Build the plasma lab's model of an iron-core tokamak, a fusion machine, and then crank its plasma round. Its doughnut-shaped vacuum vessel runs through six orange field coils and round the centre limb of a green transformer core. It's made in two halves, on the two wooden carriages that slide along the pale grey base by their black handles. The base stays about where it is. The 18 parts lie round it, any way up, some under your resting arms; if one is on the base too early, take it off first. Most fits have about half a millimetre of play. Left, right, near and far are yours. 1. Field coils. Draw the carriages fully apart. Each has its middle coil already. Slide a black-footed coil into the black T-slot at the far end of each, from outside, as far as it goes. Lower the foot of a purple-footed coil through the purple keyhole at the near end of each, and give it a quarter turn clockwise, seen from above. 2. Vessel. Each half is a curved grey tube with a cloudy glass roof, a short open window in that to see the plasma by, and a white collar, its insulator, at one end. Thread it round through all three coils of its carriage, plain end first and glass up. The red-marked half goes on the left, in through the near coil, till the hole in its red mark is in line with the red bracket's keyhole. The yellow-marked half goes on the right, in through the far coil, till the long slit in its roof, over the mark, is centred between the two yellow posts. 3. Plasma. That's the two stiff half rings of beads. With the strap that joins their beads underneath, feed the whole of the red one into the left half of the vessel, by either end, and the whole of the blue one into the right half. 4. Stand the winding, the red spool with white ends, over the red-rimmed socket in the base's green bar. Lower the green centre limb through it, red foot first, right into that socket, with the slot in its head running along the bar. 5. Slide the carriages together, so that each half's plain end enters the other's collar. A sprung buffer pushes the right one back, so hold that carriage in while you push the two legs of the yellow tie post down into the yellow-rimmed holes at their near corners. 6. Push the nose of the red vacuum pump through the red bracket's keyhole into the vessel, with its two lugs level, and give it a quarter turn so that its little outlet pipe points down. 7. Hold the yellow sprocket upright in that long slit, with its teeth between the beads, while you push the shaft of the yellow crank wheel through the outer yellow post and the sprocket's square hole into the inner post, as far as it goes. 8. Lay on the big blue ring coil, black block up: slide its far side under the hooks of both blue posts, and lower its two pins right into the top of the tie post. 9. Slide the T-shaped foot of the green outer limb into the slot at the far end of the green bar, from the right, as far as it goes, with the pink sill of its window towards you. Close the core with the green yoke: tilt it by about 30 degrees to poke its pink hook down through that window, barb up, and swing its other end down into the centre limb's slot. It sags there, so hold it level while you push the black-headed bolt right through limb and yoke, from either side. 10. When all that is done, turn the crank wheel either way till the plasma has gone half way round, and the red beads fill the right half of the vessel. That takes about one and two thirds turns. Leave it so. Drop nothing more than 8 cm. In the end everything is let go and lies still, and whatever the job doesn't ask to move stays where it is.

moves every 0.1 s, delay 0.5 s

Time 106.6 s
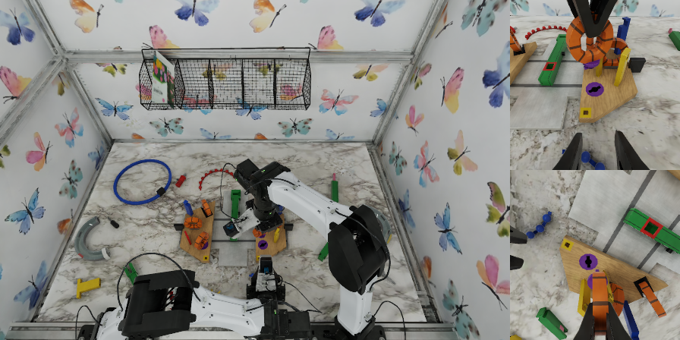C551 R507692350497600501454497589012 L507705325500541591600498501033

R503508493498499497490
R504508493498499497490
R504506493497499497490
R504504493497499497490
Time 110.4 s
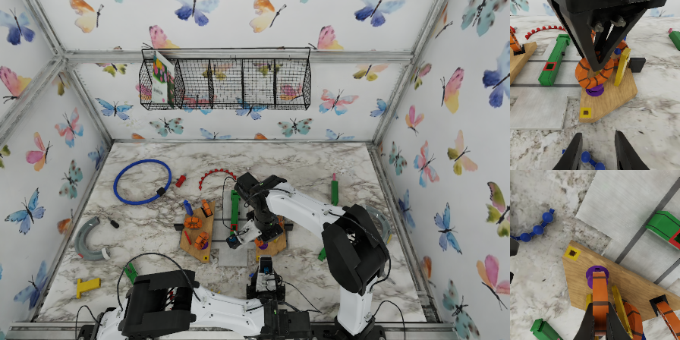C551 R507701348499600501450498586012 L507705325500541591600498501033

R501498498
R501498499
hold
R499498501
R499498501
hold
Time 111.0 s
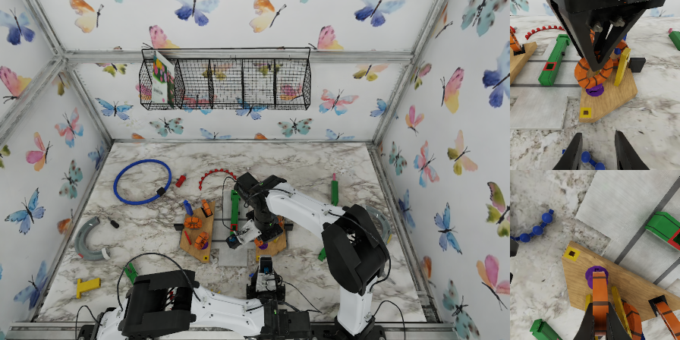C551 R508701348500600501450499586012 L507705325500541591600498501033

hold
hold
R499501501
R499502501501501501490
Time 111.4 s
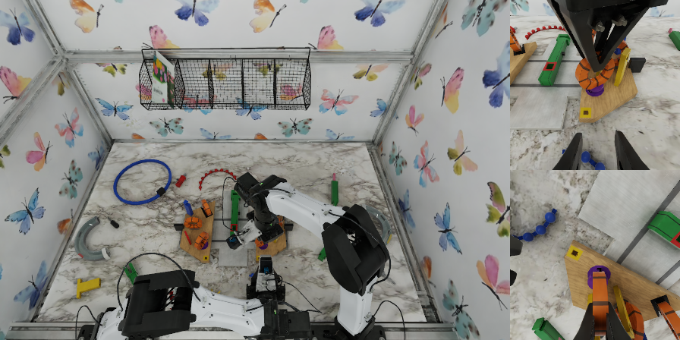C551 R508701347500600500450500586012 L507705325500541591600498501033

R499502501
R499503501
R499504501
R500505501
R500505500
R500505500
R501505499
R501505499
R501505499
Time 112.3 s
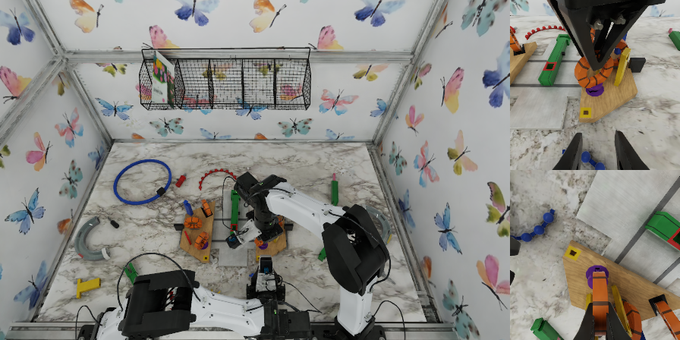C551 R508701348500600501450499586012 L507705325500541591600498501033

R501504499
R501503499
R501503499
R501503499
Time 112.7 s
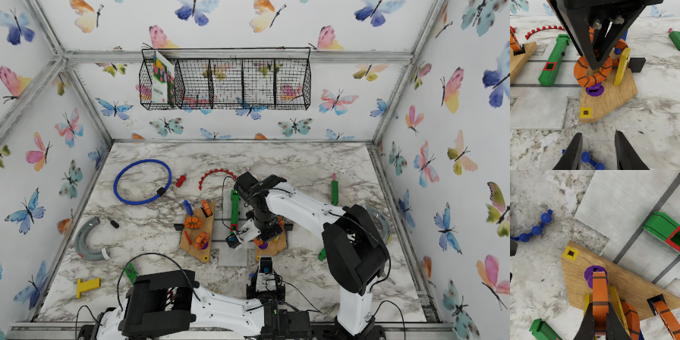C551 R507701348499600501450499586012 L507705325500541591600498501033

R501503500
R500503500
R500503500
R500503499
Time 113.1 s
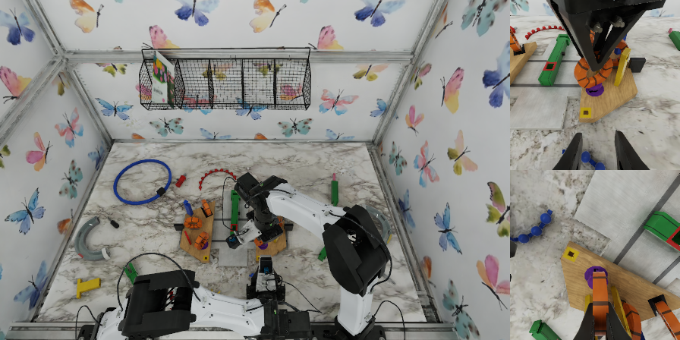C551 R508701348499600502450498587012 L507705325500541591600498501033

R500503500
R500503500
R501499499
R501495498
R501493498
R501491498
R502492498
R502494499
R501496498
R501498498
R501499498
R501501499
R501502499
R501504499
R501503498
R501503498
R501503498
R501504499
R501503499
R501503499
R501503498
R501503498
R502499498
R502495498498500499490
R502493498
R502491497
R502492497
R500494499
R500496500
R500498499
R500499500
R500501500
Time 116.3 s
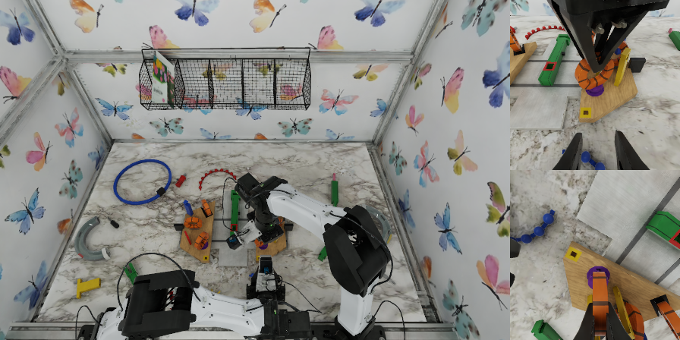C551 R508701347499600501450499587012 L507705325500541591600498501033

R500502500
R500503499
R500503499
R500502499
R501502499
R501502499
R501502499
R500502499
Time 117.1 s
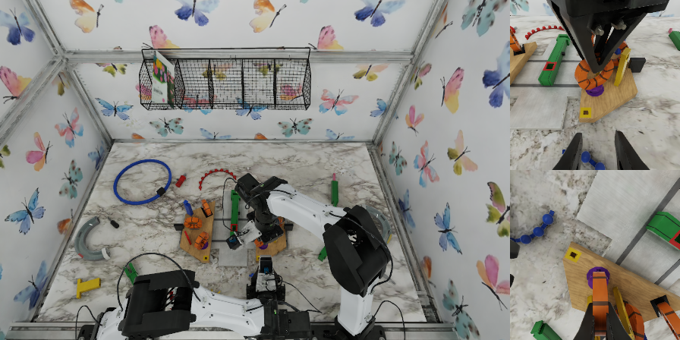C551 R508701347499600501450498587012 L507705325500541591600498501033

R500502499
R501502499
R501502499
R501502499
R500502499
R500502499
R501498500
R502494500
R502487500
R502483499
R501484499
R501487499
R501490499
R501492499
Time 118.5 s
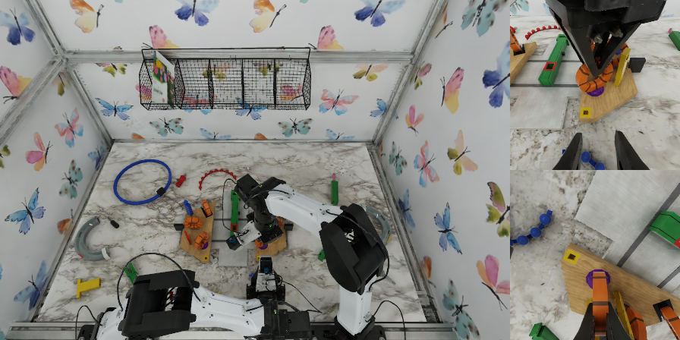C551 R508703347500600500451500587012 L507705325500541591600498501033

R501493499
R501495499
R501496499
R501498499
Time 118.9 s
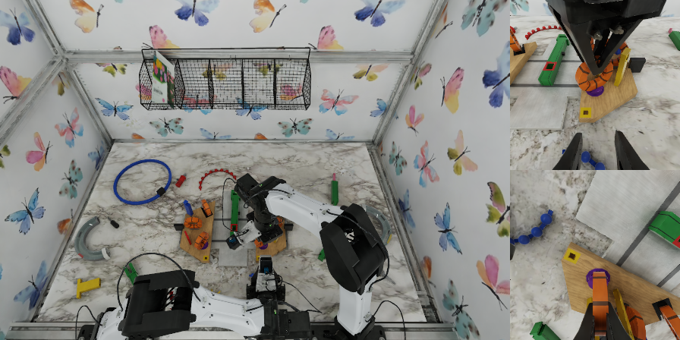C551 R508703347500600500451500587012 L507705325500541591600498501033

R501497499
R501496499
R501495499
R501495499
R501495499
R501495499
R501495499
R501495499
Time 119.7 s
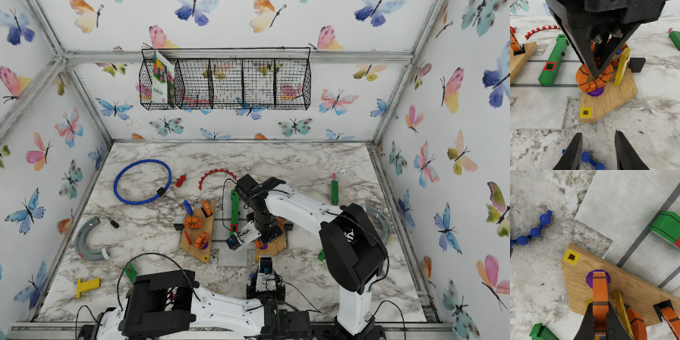C551 R508703347500600500450500587012 L507705325500541591600498501033

R501495499
R501496499
R501496499
R501496499
R501496499
R501497499
R501498499
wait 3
R500503499
R500506500
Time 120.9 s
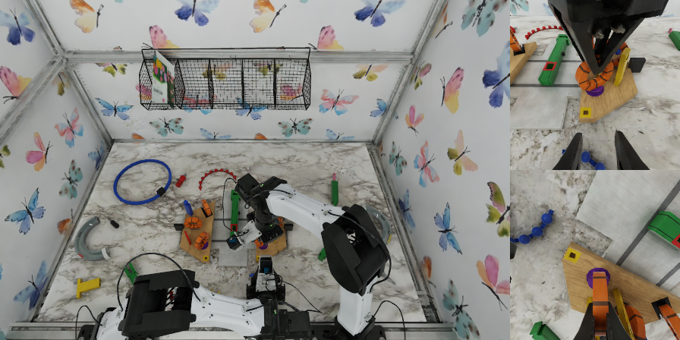C551 R508702347499600501450499587012 L507705325500541591600498501033

R500507500
R500507500
R499506500
R500505500
R500505500
R499505500
R499505500
R500505500
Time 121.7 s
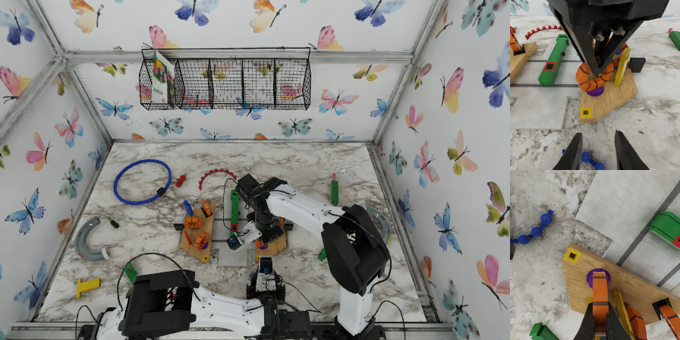C551 R508703347499600501450499587012 L507705325500541591600498501033

R500504500
R500504500
R499503500
R500503500
R500503500
R500503500
R500502500
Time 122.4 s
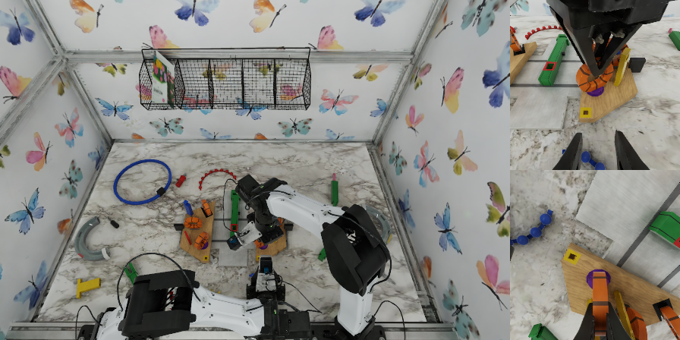C551 R508703347499600501450499587012 L507705325500541591600498501033

R500502500
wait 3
R500500501500505499490
R499500501500508499490
R499500501499515499490
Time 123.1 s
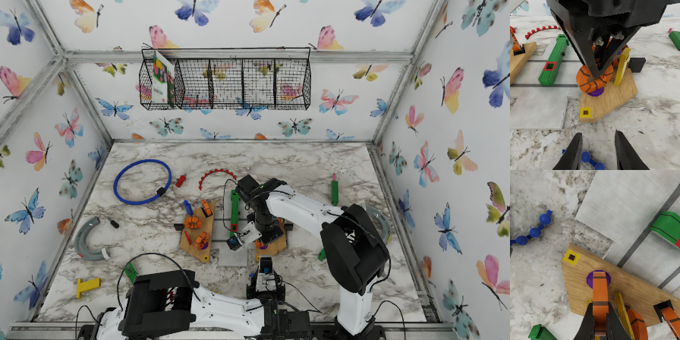C551 R508704347499600501450499587012 L507705325500541591600498501033

R500500501499521500490
R499500501499525500490
R499500501499528500490
R499500501500529500490
R499500501500529500490
R499500501500529500490
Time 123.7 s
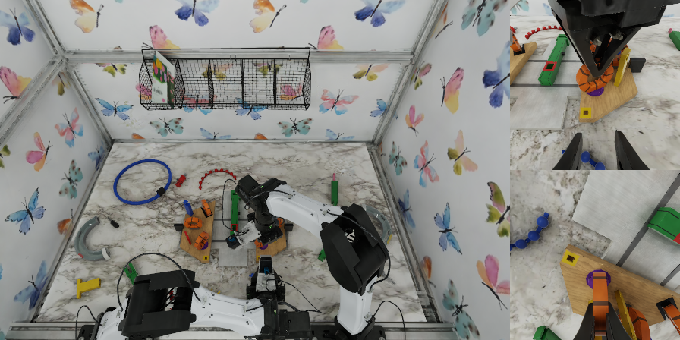C551 R508704347499600500457499590012 L507705325500541591600498501033

R499500501499529500490
R499500501499529499490
R499500502499529499490
R499500501500529499490
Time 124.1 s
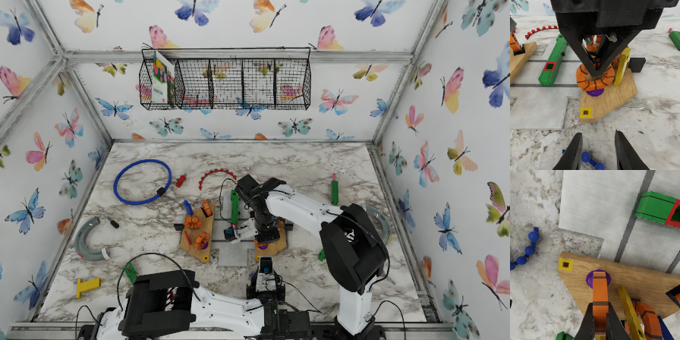C551 R508704347499600500480500598012 L507705325500541591600498501033

R499500501500529500490
R499500501500529500490
R499500502500529500490
R499500502500529500490
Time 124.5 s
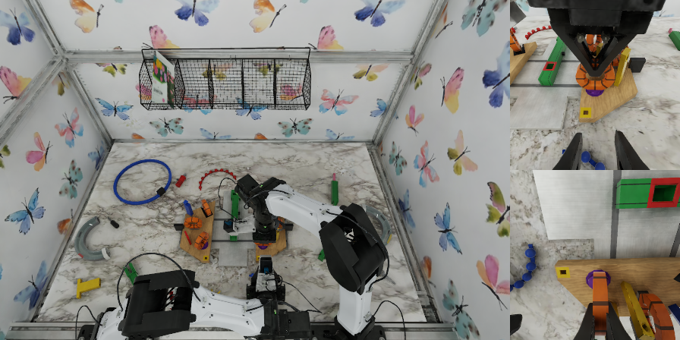C551 R508704347499600499510501600012 L507705325500541591600498501033

R499500502500529499490
R499500502500529499490
R499500502500529499490
R499500502500529500490
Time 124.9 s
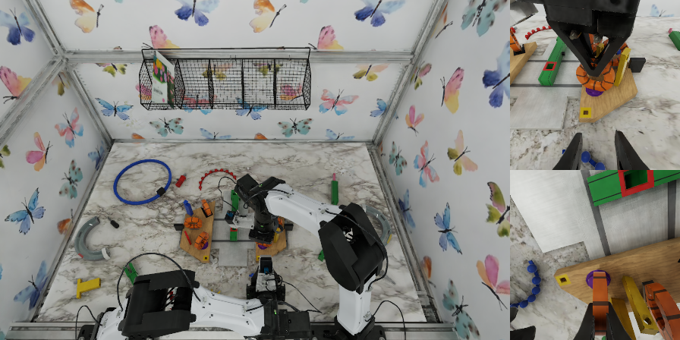C551 R508704347499600499532501595012 L507705325500541591600498501033

R499500502500529500490
R499500502500529500490
R499500502500529500490
R499500502500526500490
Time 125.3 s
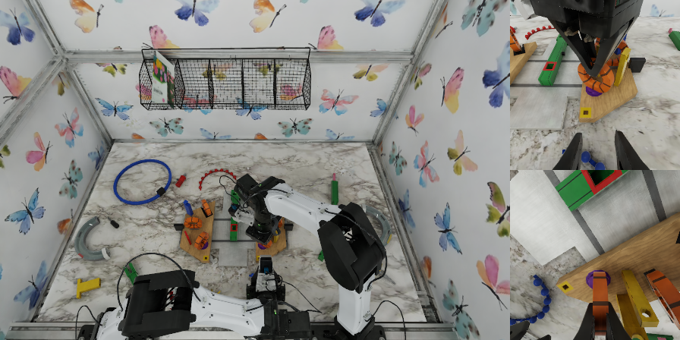C551 R508704347499600499559501581012 L507705325500541591600498501033

R499500502500523499490
R499500502500516499490
R499500502500510499490
R499500502501506500490
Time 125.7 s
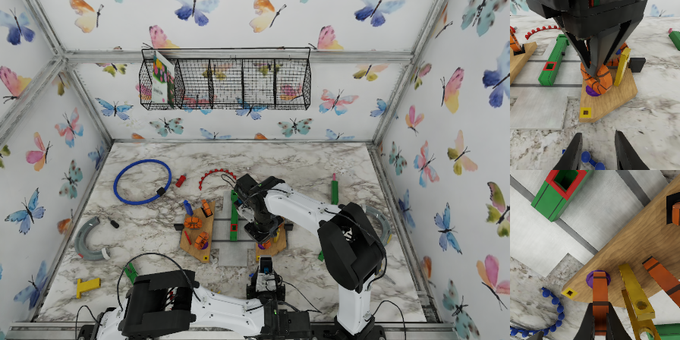C551 R508704346499600499578501563012 L507705325500541591600498501033

R499500502501504500490
R499500502
R499500502
R499500502
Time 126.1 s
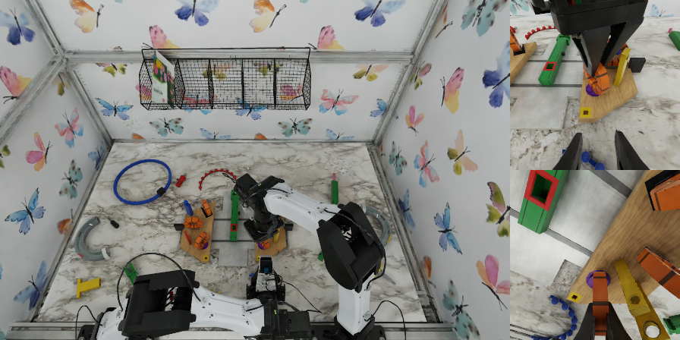C551 R508704346499600499587501549012 L507705325500541591600498501033

R499500502
R499500502
R499500502
R499500502
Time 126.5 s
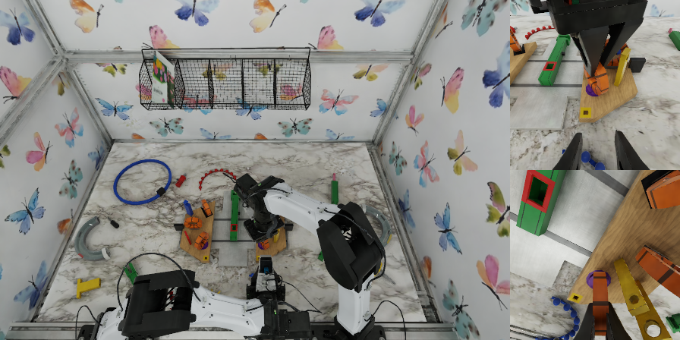C551 R508704346499600499588501547012 L507705325500541591600498501033

R500500501500501500515
R500500500500500500515
R500500500500500500513
R499496502502497501500
R498493503503496502500
R498493503503495502500
R498494502503495502500
R498494502503495502500
R498494502502495502500
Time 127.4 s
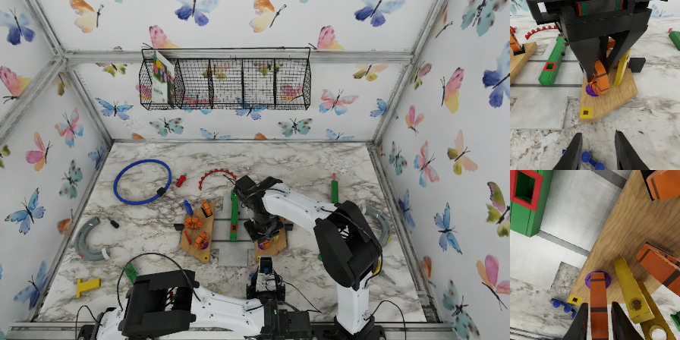C551 R508705346501600497590501543025 L507705325500541591600498501033

R498494502502496502500
R498494502502497502500
R498494502502499502500
R498496502
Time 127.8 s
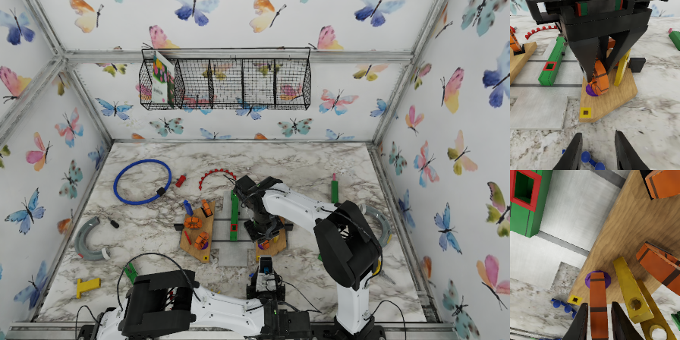C551 R508705345501600497590501543025 L507705325500541591600498501033

R499499501
hold
hold
R500499500
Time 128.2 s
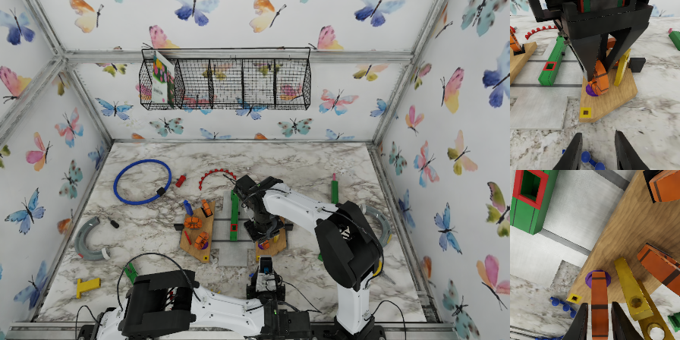C551 R508704346500600498588501547025 L507705325500541591600498501033

R500497500
R500491500
R500485500
R503475502 L499496505499498499526
R506467504501501501500 L497492510498496498526
R521462509502503503500 L492481522495492494514
R535460513503505504500 L488470532492488491500
R544465515503507505500 L484462537491485488500
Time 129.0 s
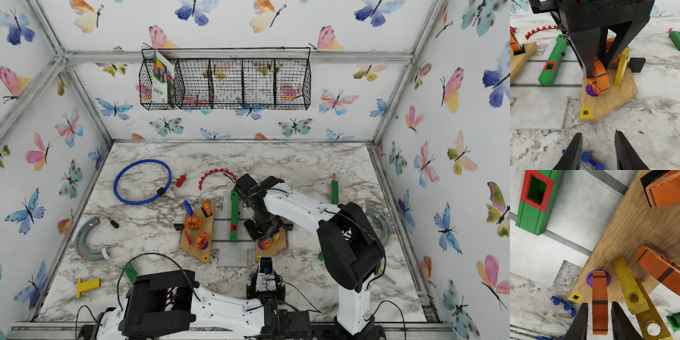C551 R508703346499600499588501547025 L507705325500541591600498501033

R544470513504506505500 L483460534492486487500
R539476509504504506500 L482466527492488489500
R527486503501502504500 L485479516493492493500
R529489501501502503500 L484480517493491493500
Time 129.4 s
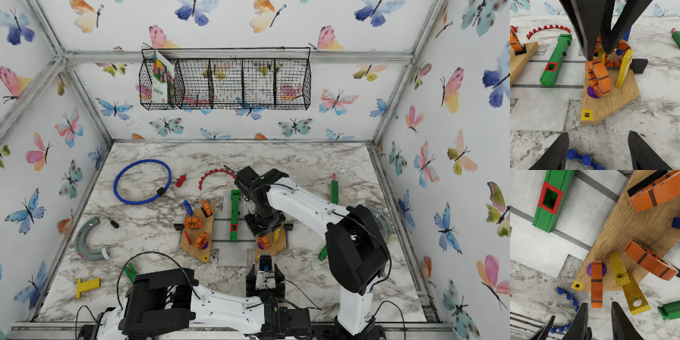C551 R510695348497600501589502546025 L506704328498542591600497504058

R531490500502502503500 L481477518493490492500
R537486500503503504500 L478470523493488490500
R530487501503503504500 L482472518495490491500
R529487500504503504500 L480472516495491490500
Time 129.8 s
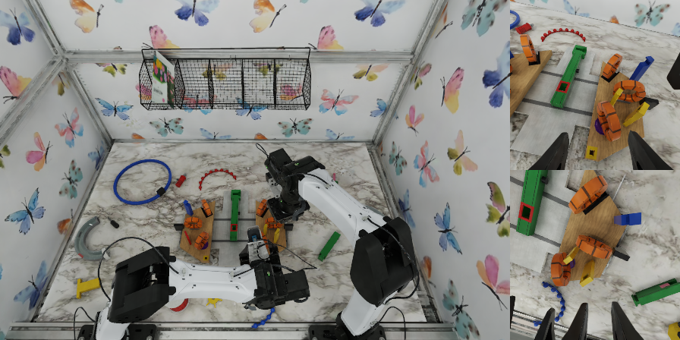C551 R525683354491599510593504537025 L501692340490549586597485520058

R530489496504502503500 L478474514494490491500
R536488495505503504500 L473471518493489490500
R529488498504503503500 L478475515495490491500
R528488496505503503500 L476474512495491490500
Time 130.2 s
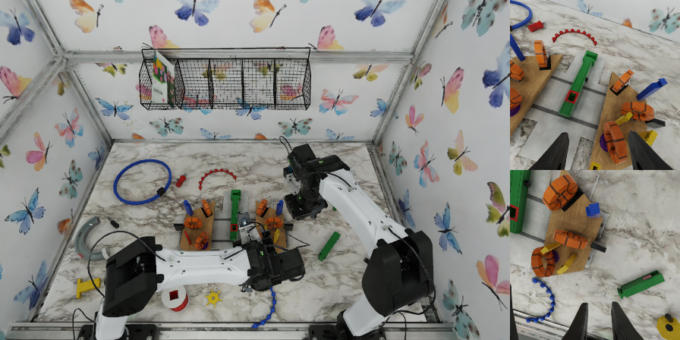C551 R534680354489598514594505534025 L496687345485554583594481529058

R529490493505503502500 L474474510495490490500
R534488489507503502500 L470470513494489489500
R528489492506503502500 L476474511496490490500
R524489491506502501500 L474474508496490490500
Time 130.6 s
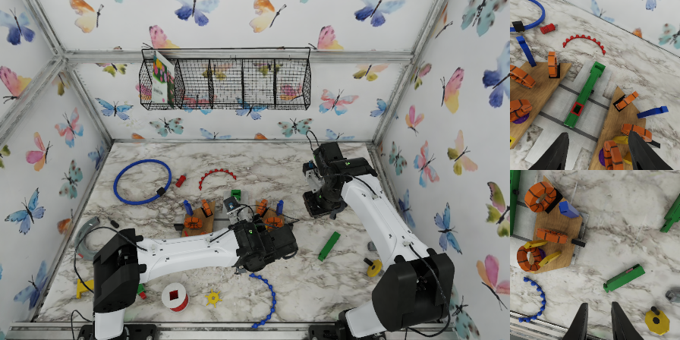C551 R545675354488597521595506529025 L490680350482559579588475539058

R524492490506502501500 L471475505495490490500
R529492487507503501500 L465471508495488489500
R526491489506503500500 L461467507496487487500
R517492493505501500500 L461466504496487487500
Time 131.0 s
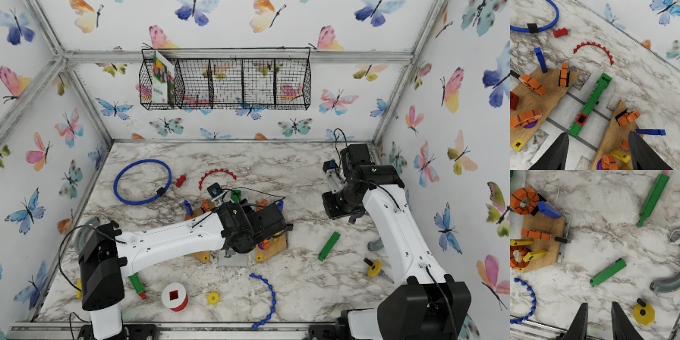C551 R558670351489595530597504523025 L482671356479564574580468551058

R510496495504500501500 L461468501496487487500
R505500497 L459475500494487488500
R503501499 L456481500493486488500
R499501502 L462487499493488490500
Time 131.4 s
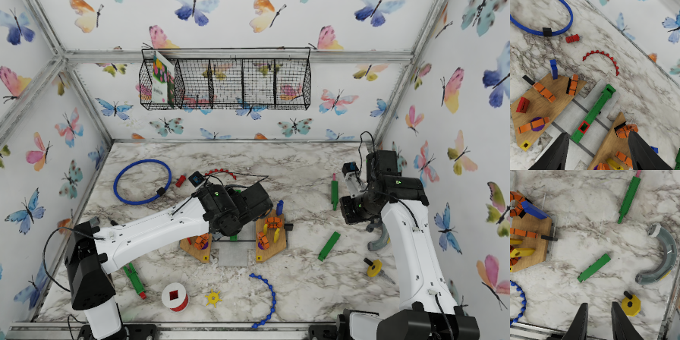C551 R567666347492592538598501517025 L473664359477568569571464560058

R499502502 L464498501492489491500
R499502502 L465508503491489492500
R500502502 L466513504490490493500
R500501503 L465520504489490494500
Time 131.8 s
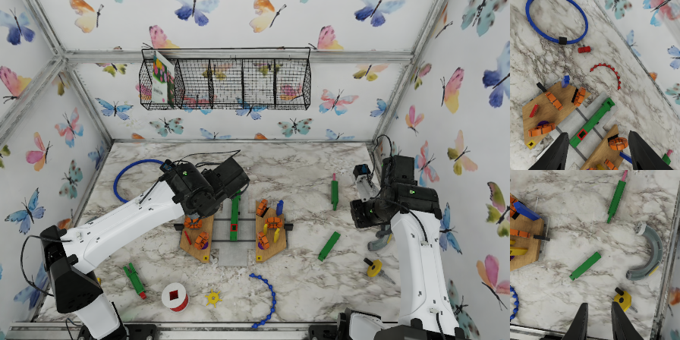C551 R570665345493591541599500517025 L462656360476573564559459569058

R500501503 L467523503488492494500
R501501502 L466525503488492494500
L466525502489492493500
L467524502490492491500
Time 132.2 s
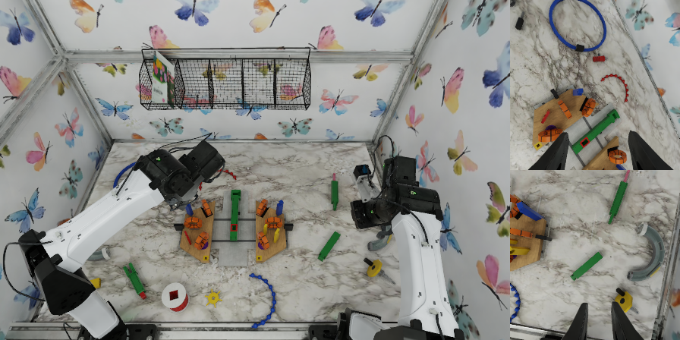C551 R569665345491591541598501518025 L447656363472579554544460580058

L468524501490492490500
L468522500491492489500
L469523498491492489500
L470523496492492489500
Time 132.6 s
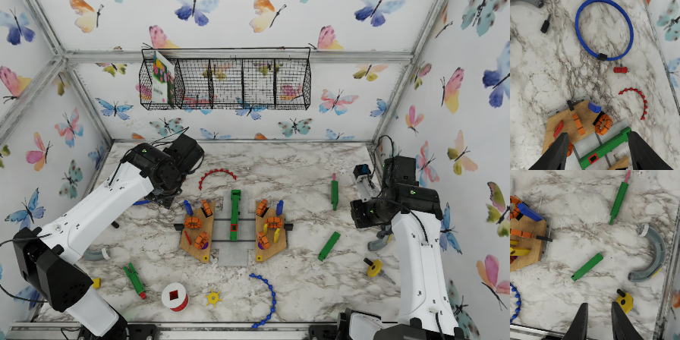C551 R569665345491591541598502518025 L436663364469585542534469589058

L470522494493492488500
L470522493494491487500
L472520493495491487500
L473520491495491486500
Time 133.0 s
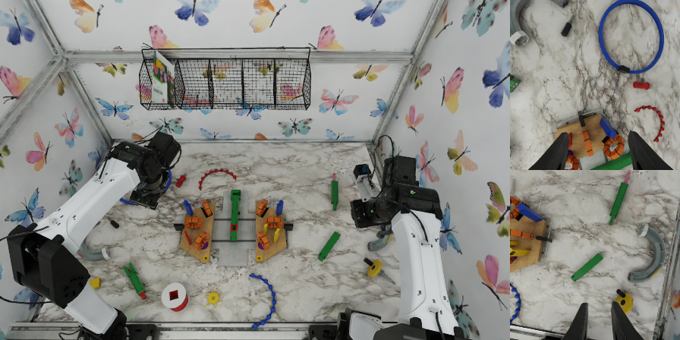C551 R569665345491591541598502518025 L424672364470591528521478595058

L474520489496491485500
L477518489497492486500
L478518487498491485500
L478518486499490484500
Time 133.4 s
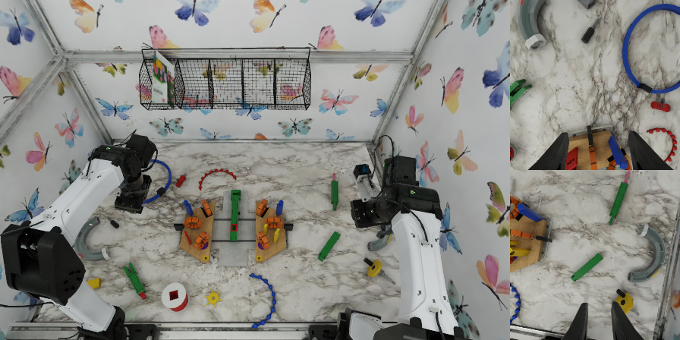C551 R569666345491591541598502518025 L412680362476596515506486599058

L481515488500491486500
L481515486501490485500
L482516485502489484500
L485513487502491486500
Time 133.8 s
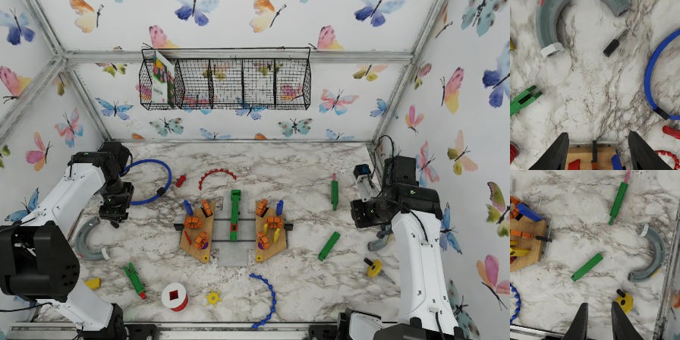C551 R569666345491591541598502518025 L401687358486599506492493599058

L485513485503490485500
L485514484505489484500
L490511487504491486500
L490509486505490487500
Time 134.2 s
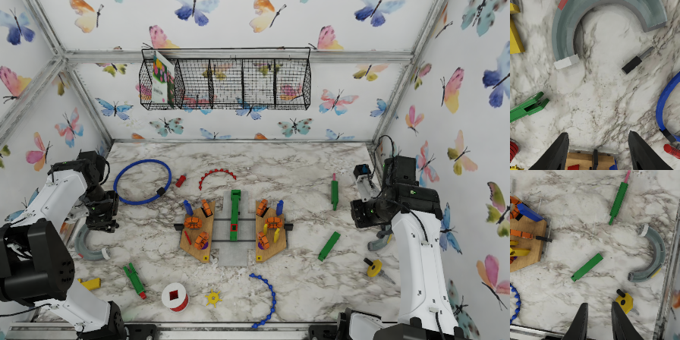C551 R569666345491591541598502518025 L393693352498600502478498598058

L493507490507491488500
L495508489507492488500
L495509490506492489500
L498508495507494491500
